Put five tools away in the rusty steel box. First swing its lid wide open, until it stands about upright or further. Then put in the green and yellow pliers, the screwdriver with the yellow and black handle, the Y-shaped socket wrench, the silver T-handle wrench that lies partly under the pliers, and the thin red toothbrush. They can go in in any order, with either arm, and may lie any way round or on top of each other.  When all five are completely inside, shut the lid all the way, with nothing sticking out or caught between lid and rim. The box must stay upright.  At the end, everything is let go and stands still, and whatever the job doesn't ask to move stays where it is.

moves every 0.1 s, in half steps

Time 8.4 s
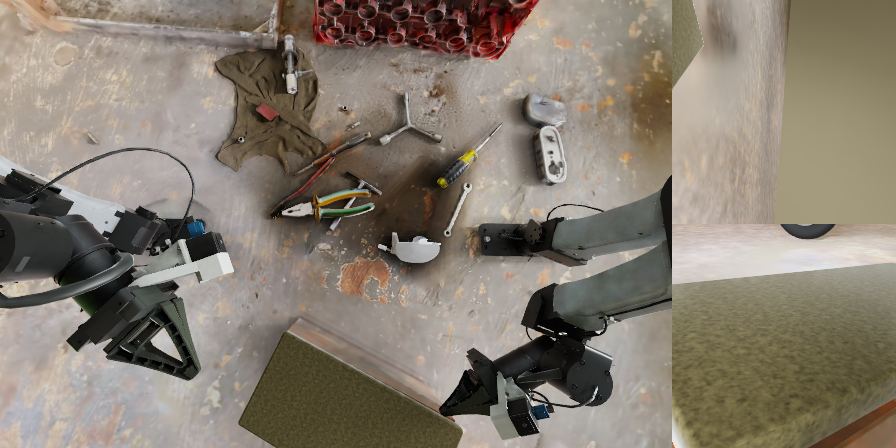C581 R537637195411504455455496589000 L462588223570510430507401493000

R503474494492498506500
R503476494490498504500
R503476494490498504500
R503478494492498503500
R501484496494498503500
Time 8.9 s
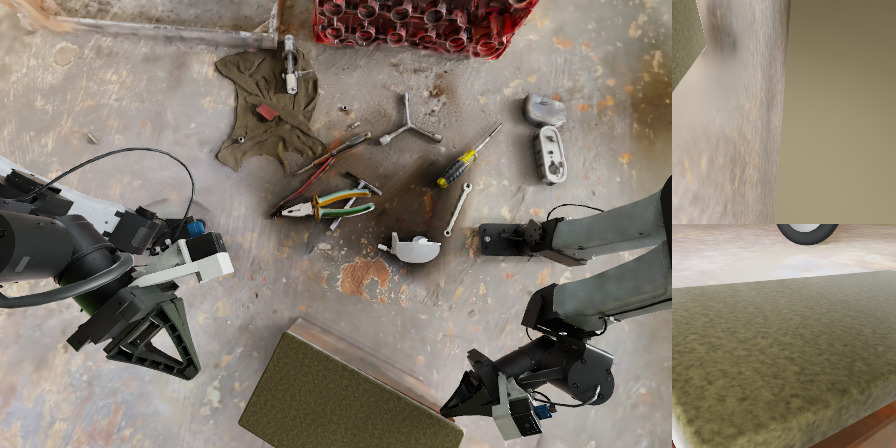C581 R536636195411502455455496589000 L462588223570510430507401493000

R501484496494498503500
R501484496
R501490496
R500490497
R500490497
R500492497
R501492496
R501492496
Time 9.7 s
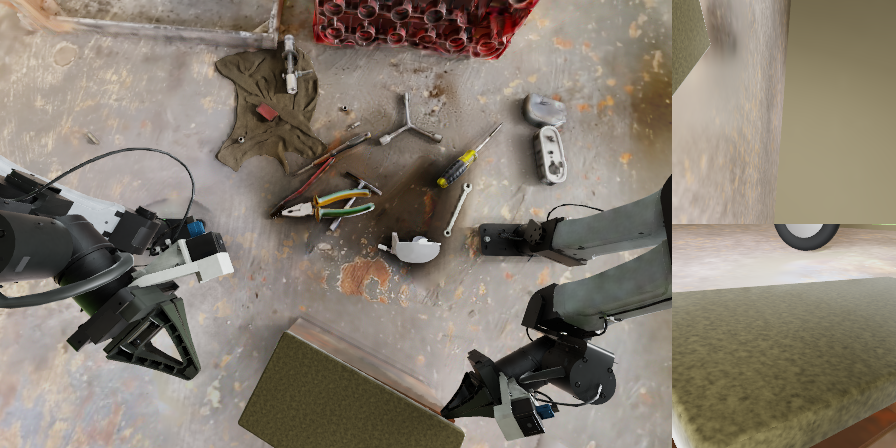C581 R536635194411501455455498589000 L462588223570510430507401493000

R501496496
hold
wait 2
R496500499 L497500500
R491500497 L494500500500502500500
R484498496 L489500500500504500500
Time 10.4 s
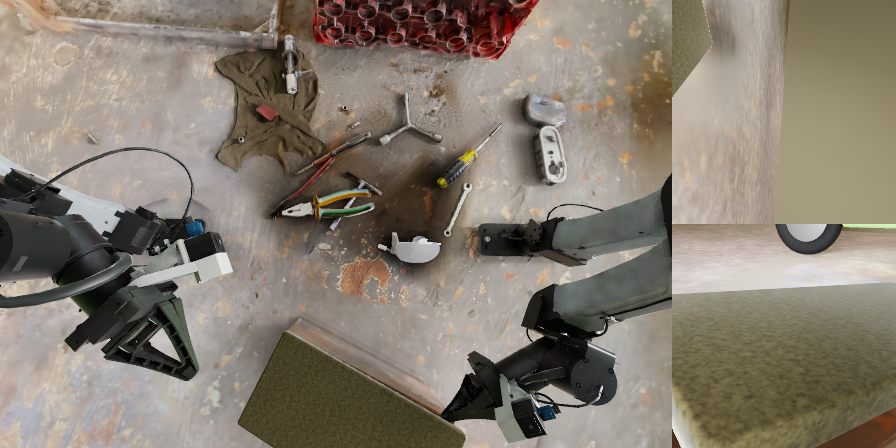C581 R536633194411499454454499589000 L461588223570509430507400493000

R477498498 L483502500501506501500
R472500501 L483504497500506503500
R468506505506504497500 L486506497500506503500
R463502506507506496500 L490506496500506503500
R462496508506506497500 L493508496501504504500
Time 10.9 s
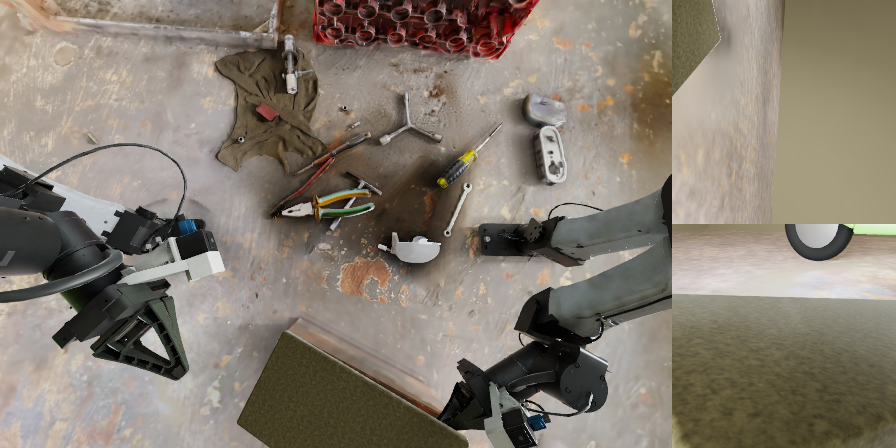C581 R531630191413499451451499587000 L459587223569508428506400494000

R461478509503508497500 L496510496
R459464511503508497500 L497508497
R461446515500504500500 L497506497
R464436518496500501500 L497504497
R462426519496494504500
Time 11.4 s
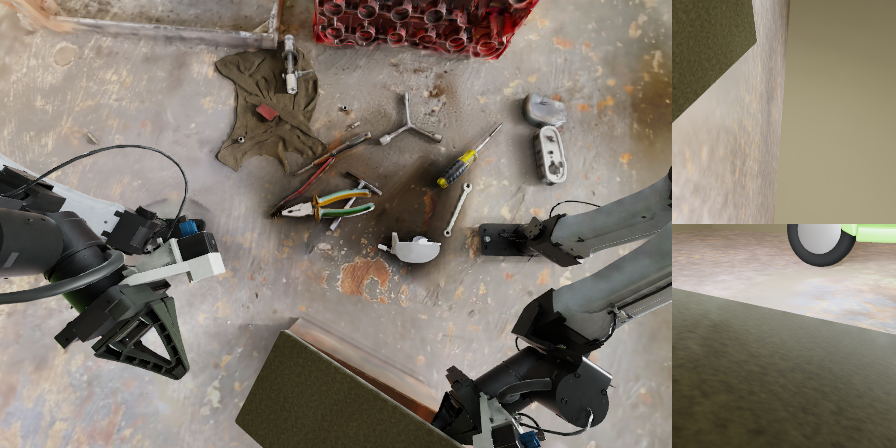C581 R524619191414499449449499586000 L459588223569510428507401493000

R458420521496492504500
R450414524497492506500
R445410528497494506500
R434416534499496504500
R427420538499500504500
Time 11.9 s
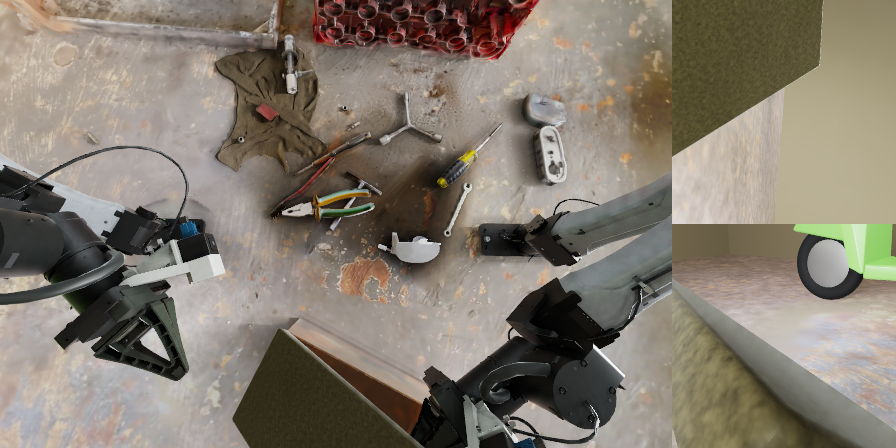C581 R512598196417492445444499583000 L459588223568510428508401493000

R417432545497506503500
R406448548499510501500
R389480554500518497500
R379504556501524493500
R377526559501526493500
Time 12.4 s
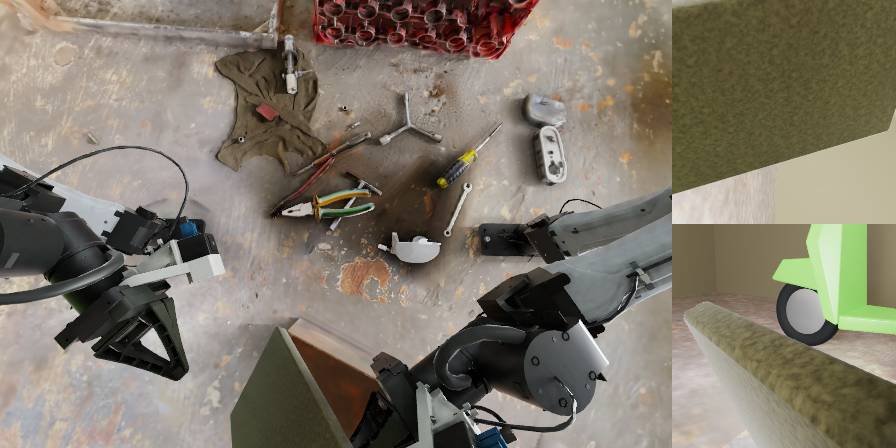C581 R494579205416481449448498586000 L459588223568510428508401493000

R377542559500528492500
R381560557500528489500
R385570556501528487500
R400574549500524486500
R413572544500522486500
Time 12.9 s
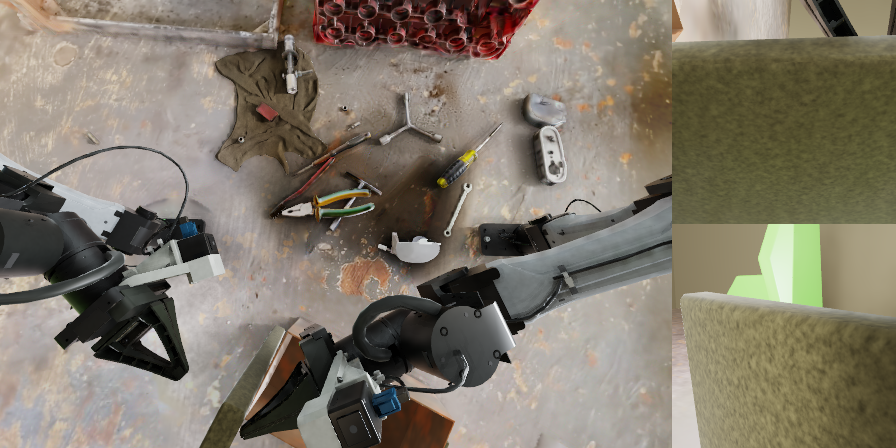C581 R475578214412476459459497591000 L459588223568510428508401493000

R434570534500518486500
R448566528500516486500
R462562522498514484500
R468562519500512483500
R472562518500512483500
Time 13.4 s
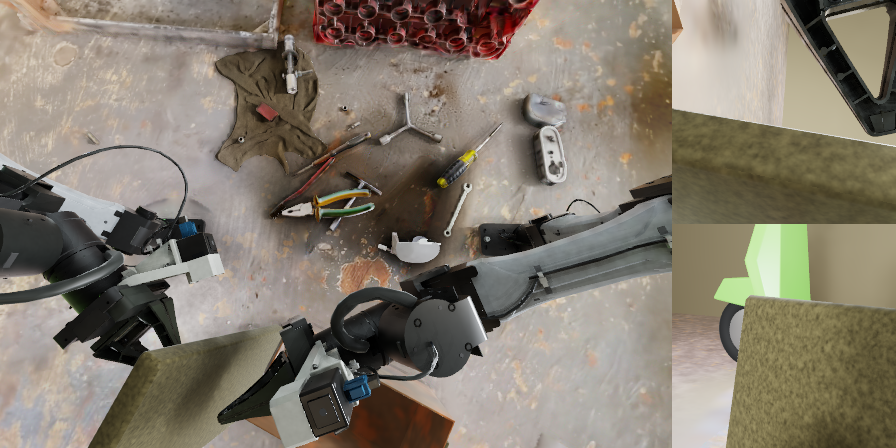C581 R471578216411475461461497592000 L458588223568510428508401493000

R472564518500512483500
R471564516500512483500
R471564516500512483500
R475558515500512486500
R485544513500510489500
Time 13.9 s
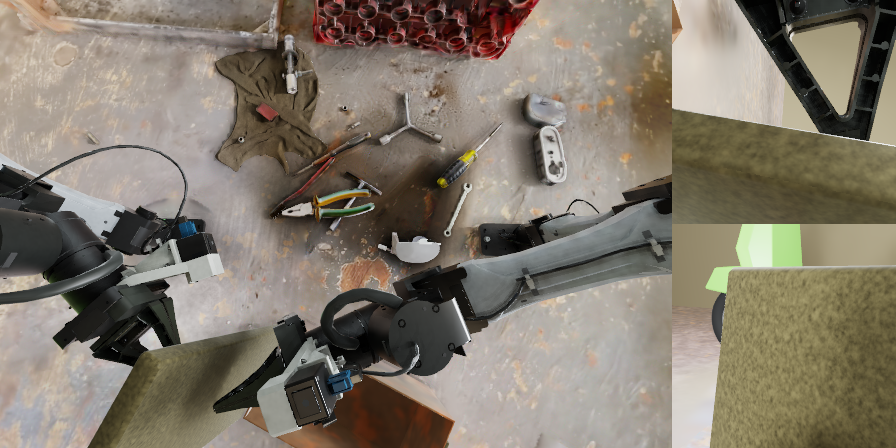C581 R468583217409478464463498593000 L458588223568510428508401493000

R493532510500506492500
R497526506501504493500
R497522503500502494500
R500514500
R500508497
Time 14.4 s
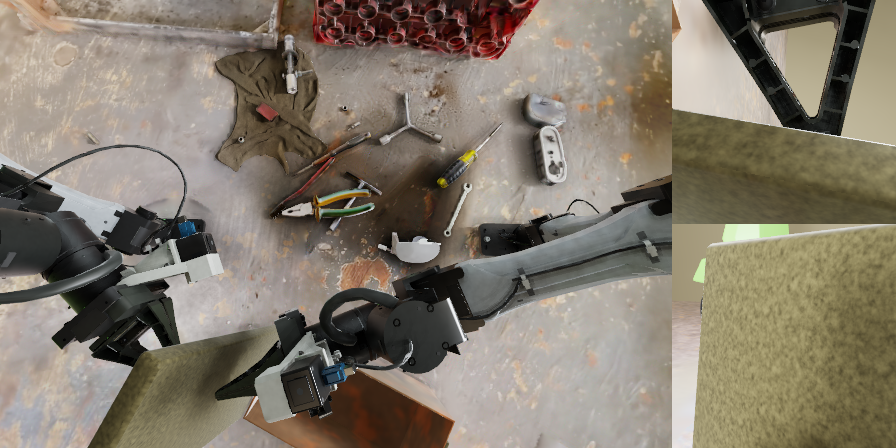C581 R468586218408480467466500594000 L458588223568510428507401493000

R500504497
hold
hold
R516508504503500494500 L494500503
R531514514505500489500 L487500507
R567524540504508476514 L475502515
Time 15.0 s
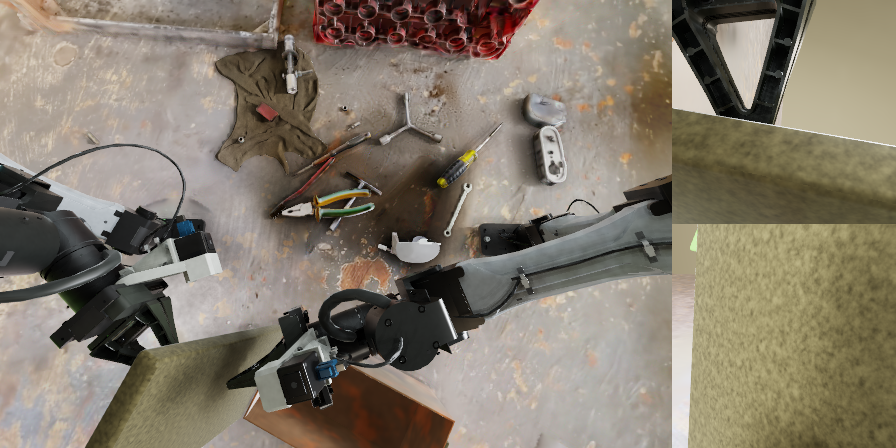C581 R469595219406493467466500594002 L457588223568510428507401493000

R602504567500516475506 L459504522
R608494598488530478505 L452502526
R596502617478542479500 L450506526
R576532632471552472507 L450508526499500499500
R568552637467556468506 L454510525
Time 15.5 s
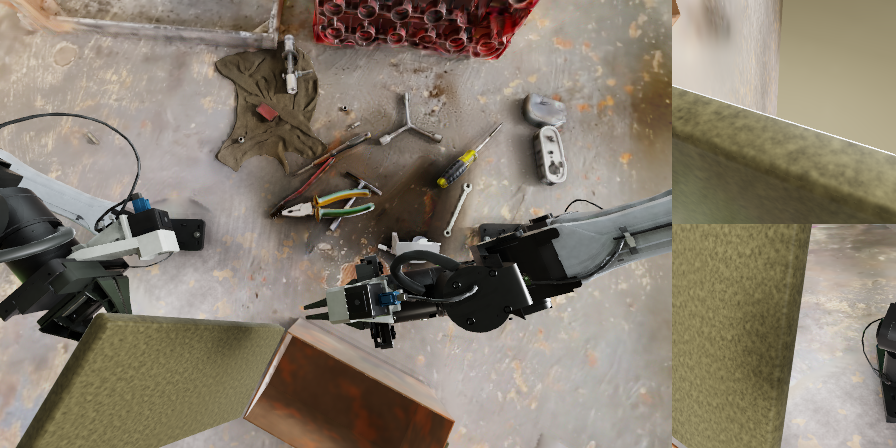C581 R489606239403519487489511599010 L445585229568507427505400495000

R566550639464560471509 L454512525
R568544637464560474506 L454516525499500501500
R568542635464560474509 L458512523
R568544632464560474506 L461510521
R566546627464560477509 L475512515
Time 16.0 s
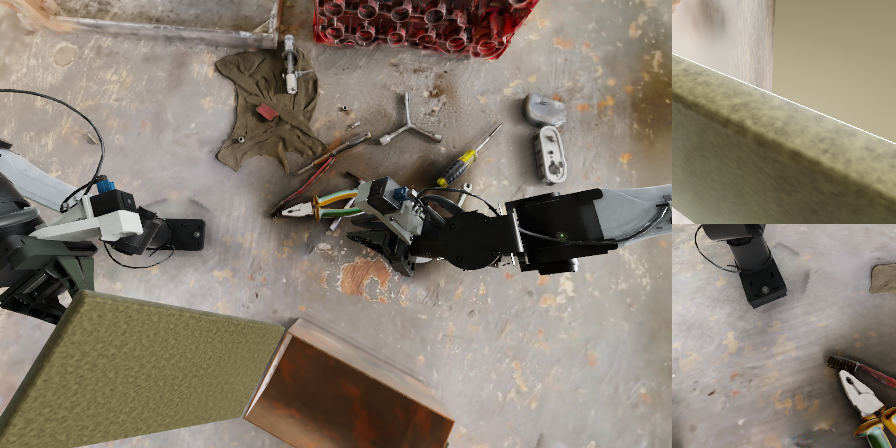C581 R503623268415549520535524590024 L435586234568505427503400496000

R565548623464558477506 L483510512499500501500
R563552622467556477509 L492508506
R562550618467554477506 L496510501
R556552609466550475509 L499512499
R550552607467548474507 L499514499
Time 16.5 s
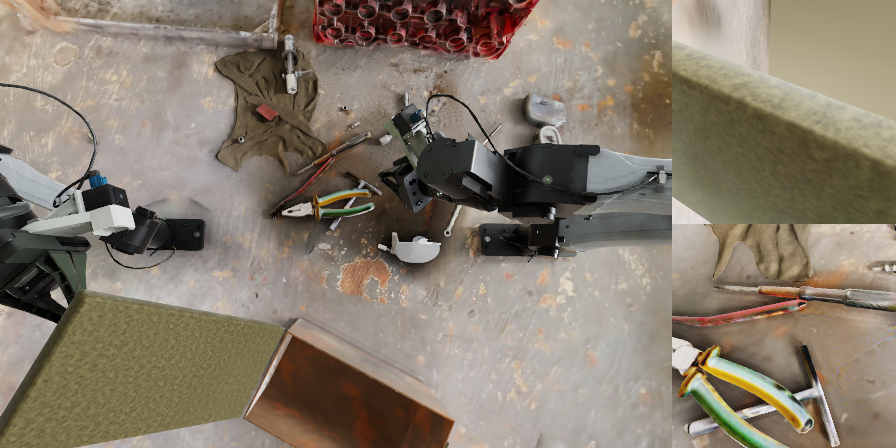C581 R521642296448576539577522560037 L434586235568504426502400497000

R542542607468546478509 L500514500
R537538608471546481506 L501514501
R539542610471546478509 L503514500
R539544612473546476507 L504512499
R533538607477542478507 L503512497
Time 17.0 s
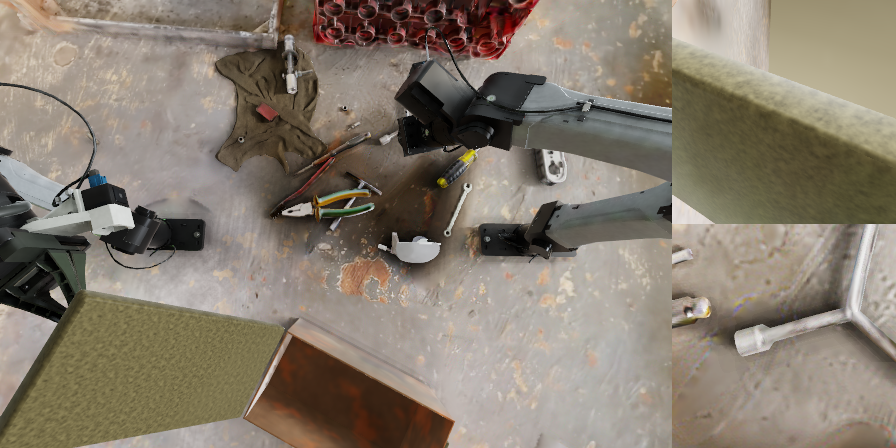C581 R535658320487594533597506523051 L433586235568504427503400497000

R527534598481538482505 L504512499
R513516573490526490500 L506510500
R502504555496518496500 L503506500
R492488534501508501500 L501504499
R486480526504504504500
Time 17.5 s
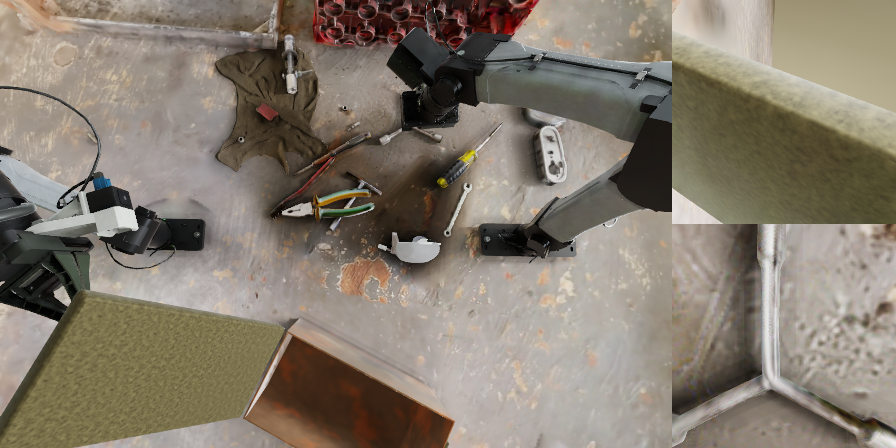C581 R541665330502597524600496507054 L433587235567505426504400497000

R486478517506502506500
R483478517506502506500 L503500503
R485480516506500506500 L503498503
R485480516506500506500
R490484513504500504500
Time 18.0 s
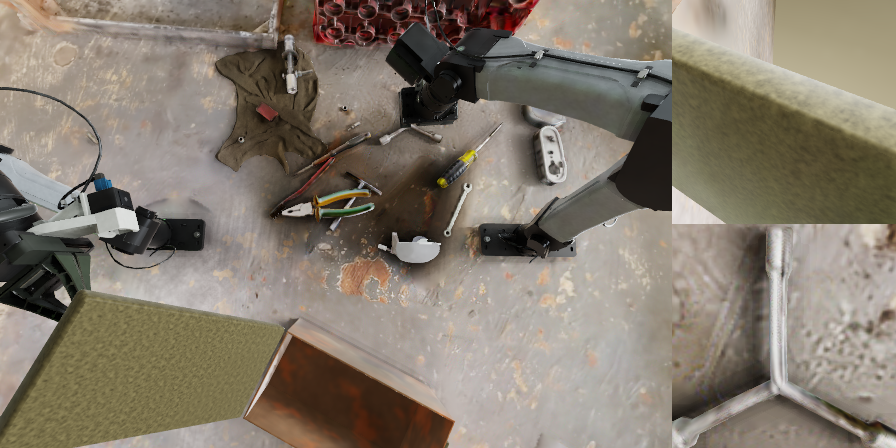C581 R539663331501597525600498506054 L433587235567505426504400496000

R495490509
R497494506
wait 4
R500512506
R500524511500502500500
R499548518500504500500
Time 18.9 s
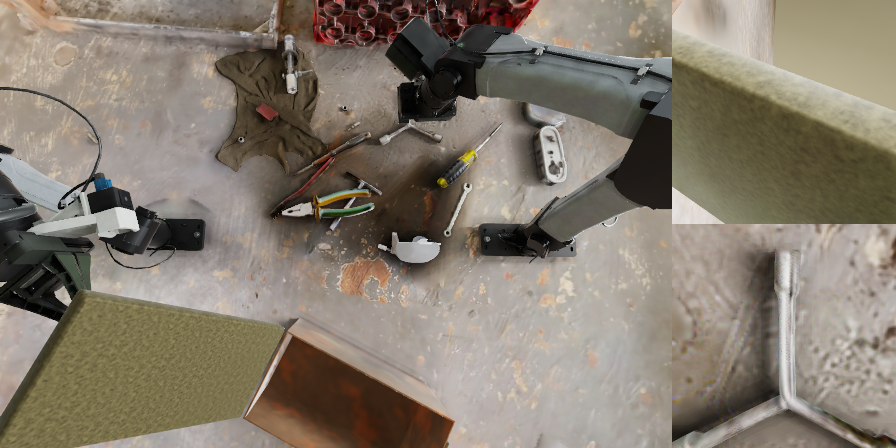C581 R538664334499596527600500504054 L434587235567505426504400496000

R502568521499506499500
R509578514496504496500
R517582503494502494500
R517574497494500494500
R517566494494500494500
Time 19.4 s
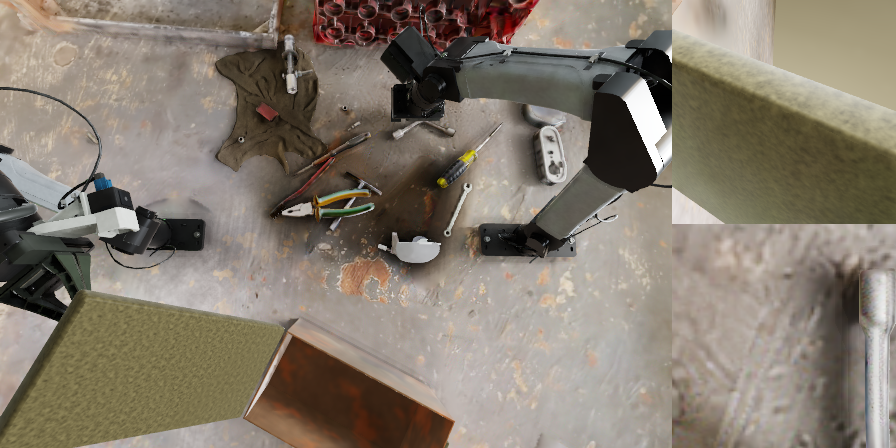C581 R537674340498596529600501501054 L434587235567505426504400496000

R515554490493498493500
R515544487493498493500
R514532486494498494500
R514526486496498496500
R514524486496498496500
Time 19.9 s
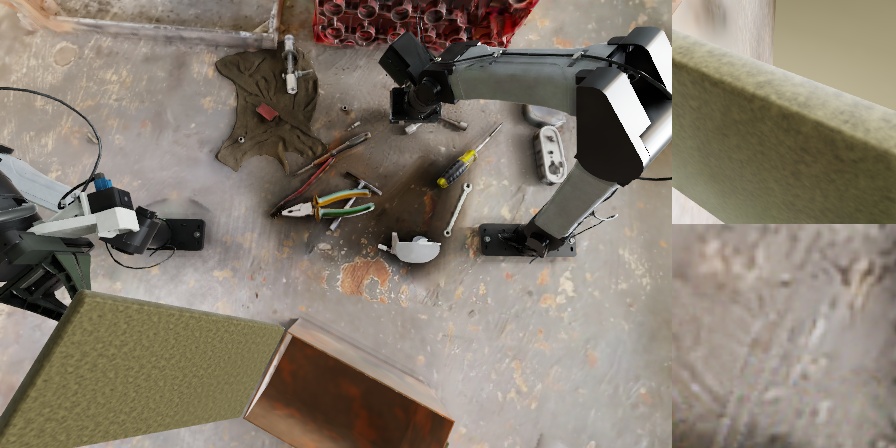C581 R537678341499596528600501501054 L434587235567505426504400496000

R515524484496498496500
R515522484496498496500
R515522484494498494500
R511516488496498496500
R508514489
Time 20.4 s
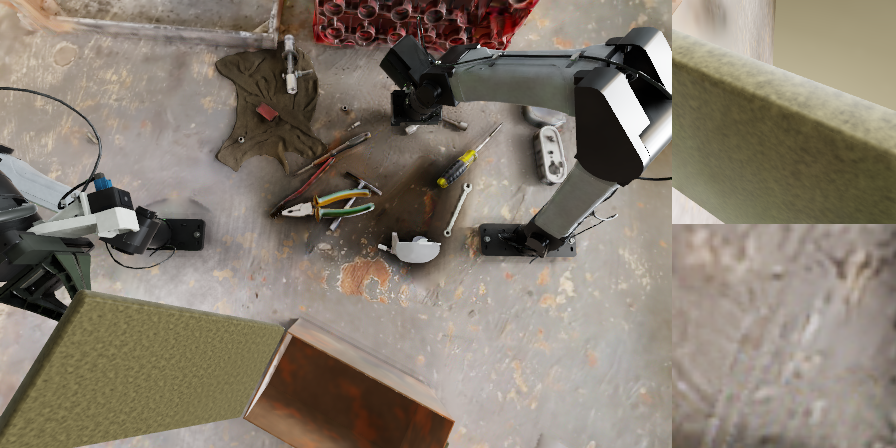C581 R538680340500596528600500502054 L434587235567505426504400496000

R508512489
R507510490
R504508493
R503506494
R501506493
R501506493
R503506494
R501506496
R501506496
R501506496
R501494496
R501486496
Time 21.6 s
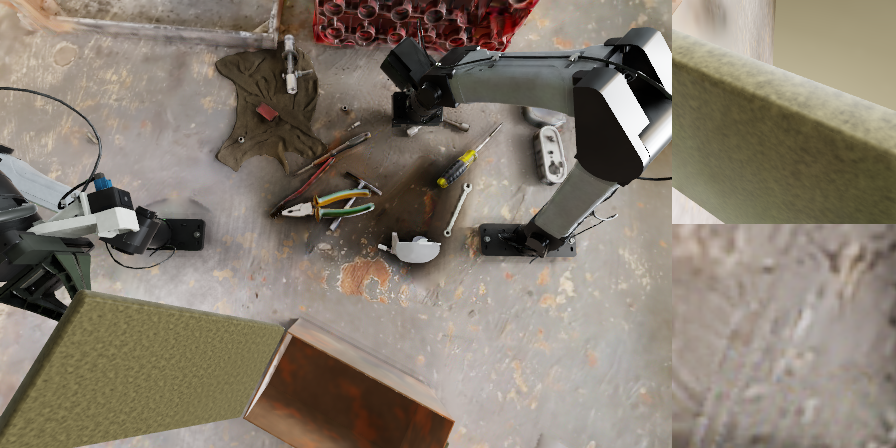C581 R539680339501596528600499502054 L434587235567505426504400496000

R500458497
R501430499
R521412507504500507500
R533394523512500514500
R542392529517498517500
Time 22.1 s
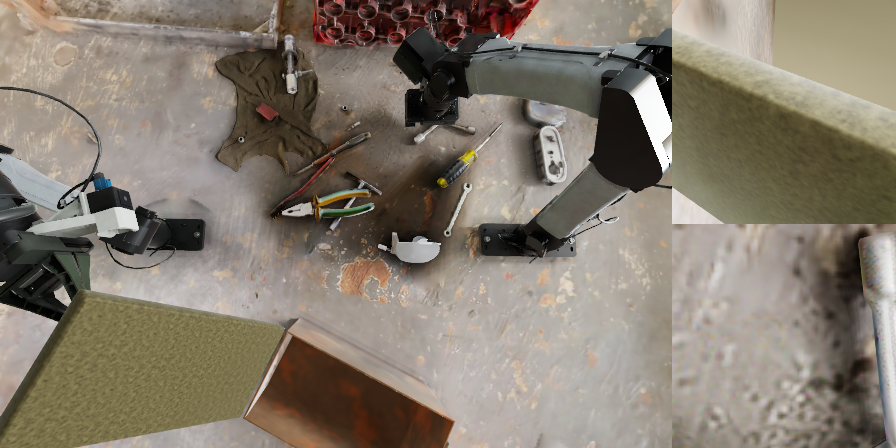C581 R547673336505598521600495500054 L433587235567505426504400497000

R549406522516496512500
R534432513513494510500
R521446512511494508500
R503454511511494508500
R495458511511494508500
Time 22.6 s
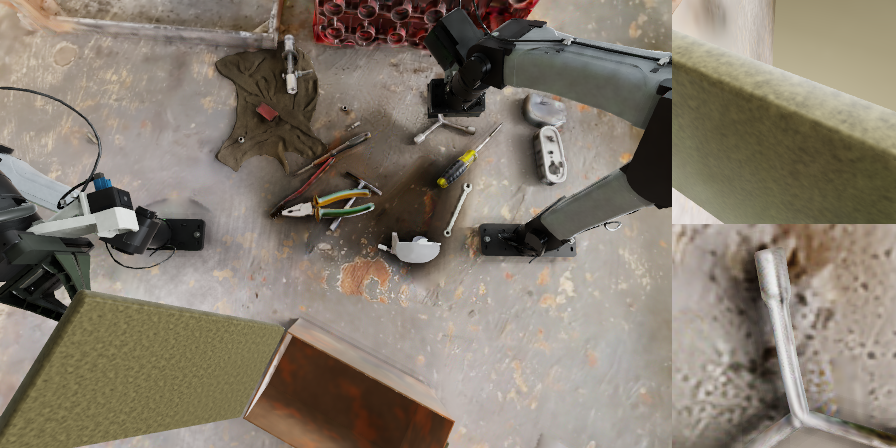C581 R555668337505598521600495500054 L434587235567505426504400497000

R489458514511496508500
R489460514511496508500
R489458514513498510500
R489458517513498510500
R490464516511498508500
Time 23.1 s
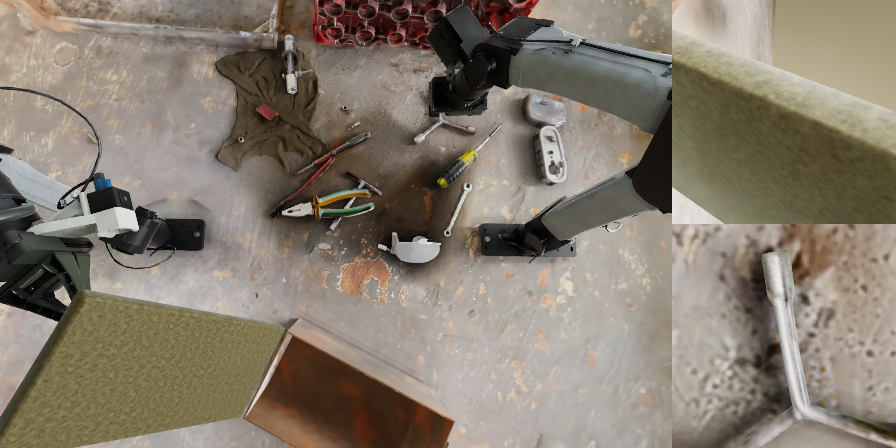C581 R555665337502597523600497502054 L434587235567505426504400497000

R492476514509498505500
R492484511506500503500
R492488511
R493488510
R494492506
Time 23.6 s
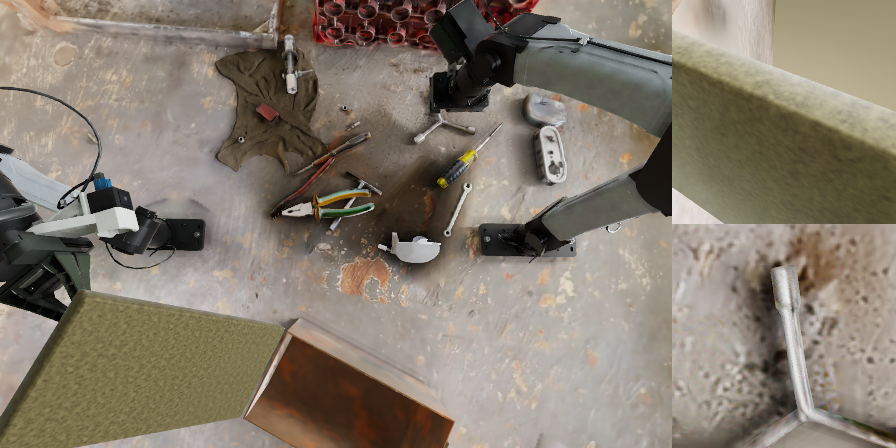C581 R554663338501597525600498502054 L434587235567505426504400497000

R497496503
R497496503
R497498503
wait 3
R506512500500494500500
R510526501500486500500
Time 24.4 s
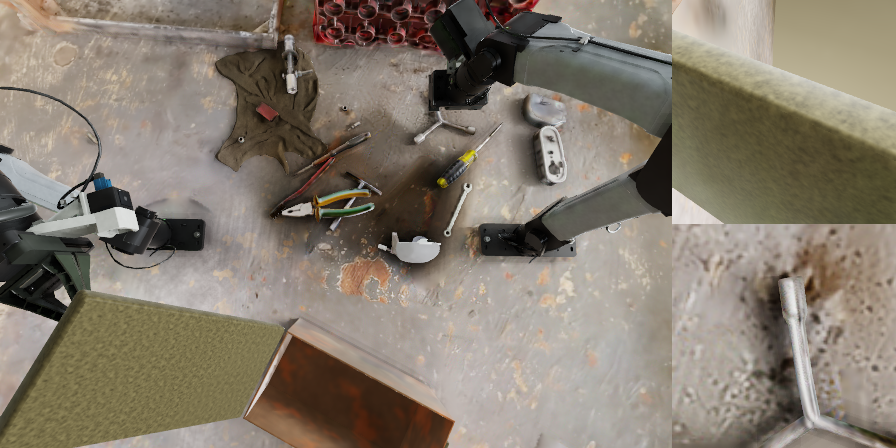C581 R553662340499596528600500503054 L434587235567505426504400497000

R518552495499476499500
R532578484493468496500
R529588481487472493500
R519586483487478493500
R510584484487486493500
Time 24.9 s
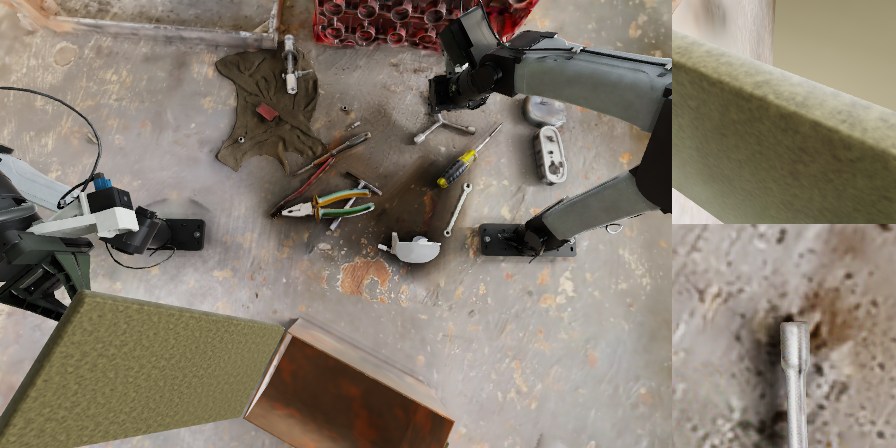C581 R555670344494594533599501515054 L434587235567505426504400497000

R514588477483490492500
R515574476483494492500
R515562476484496493500
R515550476486496495500
R518544473486496495500
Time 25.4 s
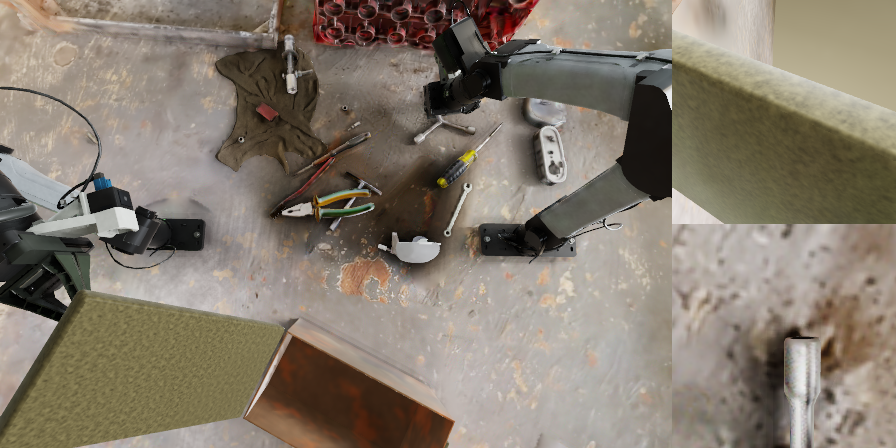C581 R554676344494595532599500517054 L434587235567505426504400497000

R516542471486496495500
R516542471486496495500
R514540471486496495500
R515540470486496495500
R512534476487498496500
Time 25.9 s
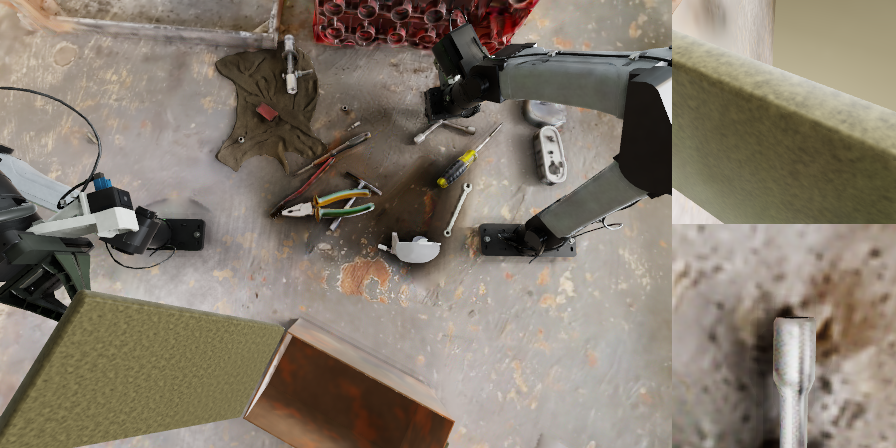C581 R556680342496596528598499518054 L434587235567505426504400497000

R507518487493498499500
R503508494
R503508494
R503508494
R503508494499500499460
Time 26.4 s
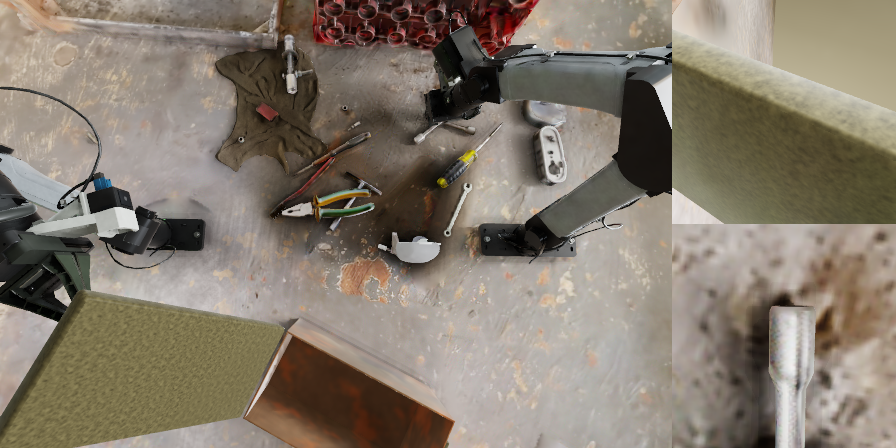C581 R556680342495596527598500519044 L434587235567505426504400497000

R503508494499500499460
R506508494497502497466
R506506494497502497484
R506506494497502497491
R506506494497502497491
R506506494497502497491
R506494494
R506482494
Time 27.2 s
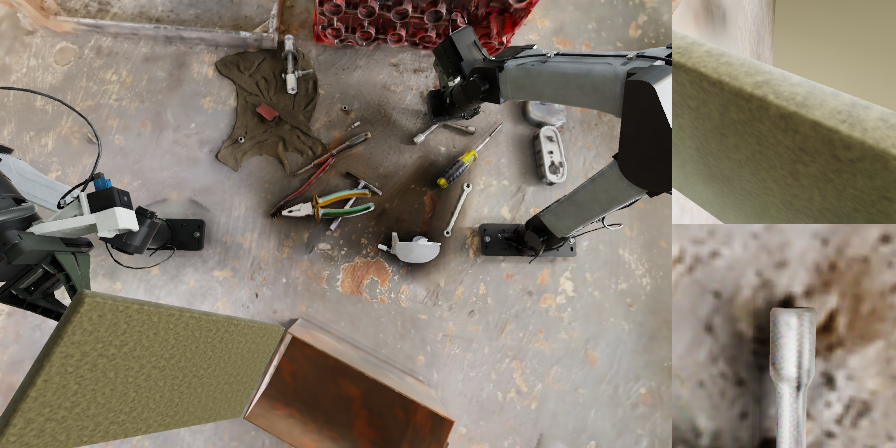C581 R556680342494596527598501519010 L434587235567505426504400497000

R501448493499500499491
R498416490
R470394462507488507491
R435376449519478518491
R411376422523468525491
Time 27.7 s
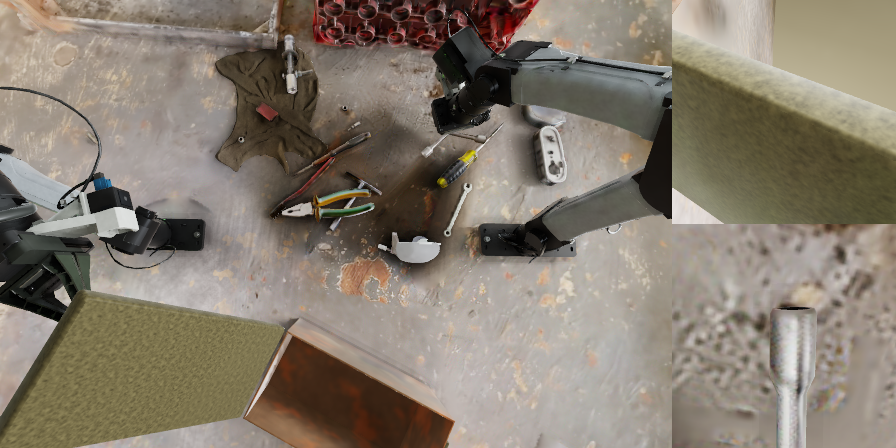C581 R555670329496598520596498527010 L434587235567505426504400497000

R413394397516466524491
R420414378510466521491
R421422374507466521491
R423420373506468523491
R424418371506470523491
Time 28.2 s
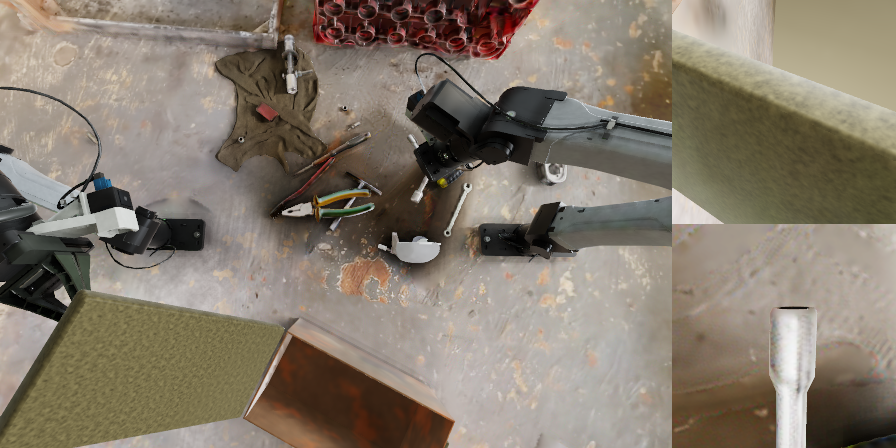C581 R540658302483597519583503555010 L434587235567505426504400497000

R423416373505472524491
R417406379506472528491
R410396383506474531491
R411392381506474531491
R413396380505474530491
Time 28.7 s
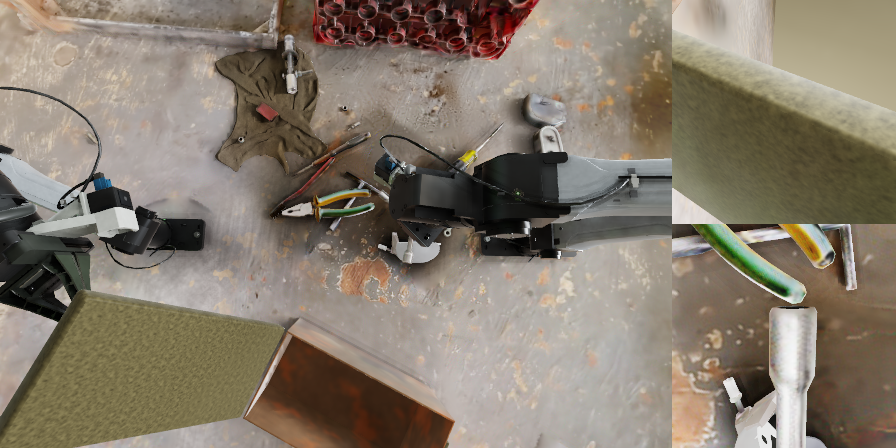C581 R526647272471595512563509577010 L434587235567505426504400497000

R414404379505474527491
R417408376503474525491
R420406373503472525491
R428408367500470525491
R435412363499470527491
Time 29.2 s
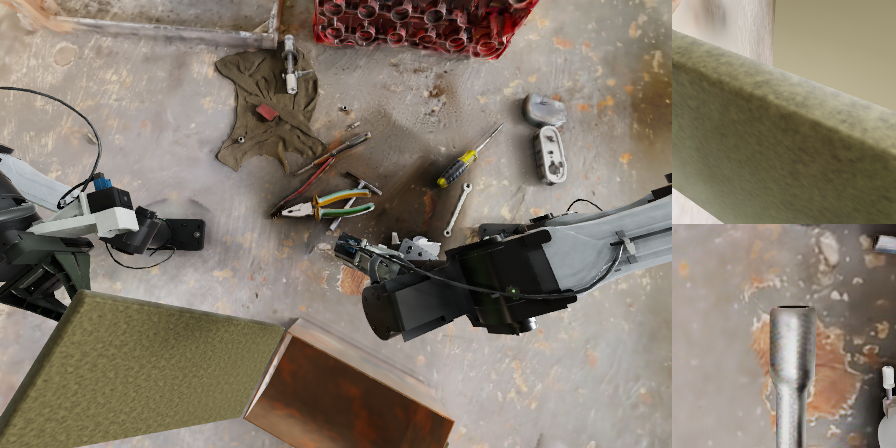C581 R512637244462593504540512591010 L434587235567505426504400497000

R449420354498468526491
R462426349493468524491
R476434346492468523491
R484438343491468521491
R490442340488468521491
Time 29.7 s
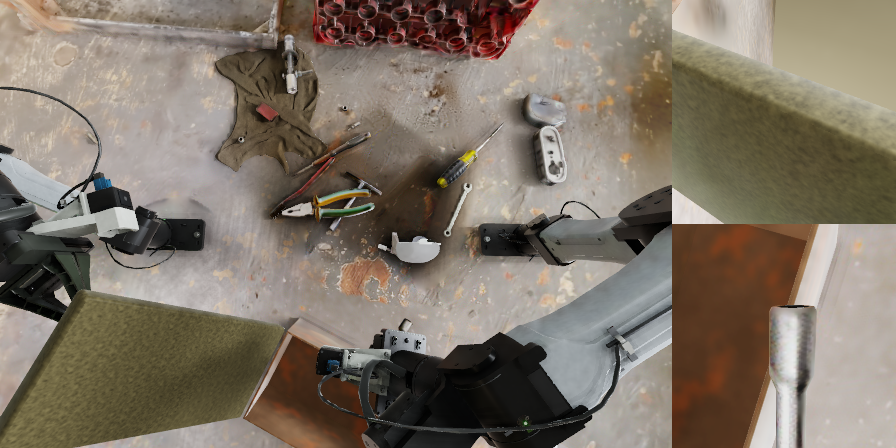C581 R508634211458590491513516598010 L434587235567505426504400497000

R493442337486468523491
R493442349485472522491
R493440360483474520491
R491440397485480519491
R492442425486484517491
